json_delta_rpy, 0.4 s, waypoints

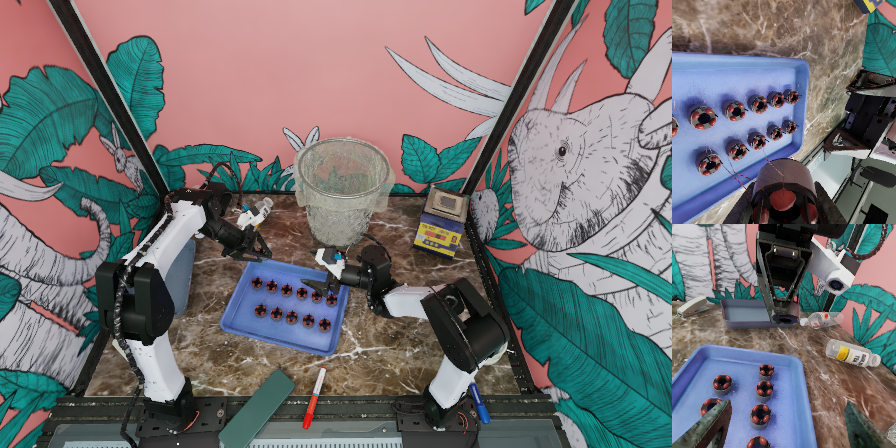R 321 12 169, 30 95 -13, 95 -27 17, 80. L 339 137 191, -9 -69 -72, -13 -71 69, 35. Camera -125 -23 900, 63 -4 -77, -1 -100 4

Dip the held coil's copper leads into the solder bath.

{"right": {"position": {"x": -0.2, "y": 0.2, "z": -0.1}, "rotation": {"roll": 0.0, "pitch": 0.0, "yaw": 0.1}, "grip": 0.89}, "left": {"position": {"x": -6.7, "y": -67.8, "z": 8.9}, "rotation": {"roll": -7.9, "pitch": 0.9, "yaw": 3.0}, "grip": 0.24}}
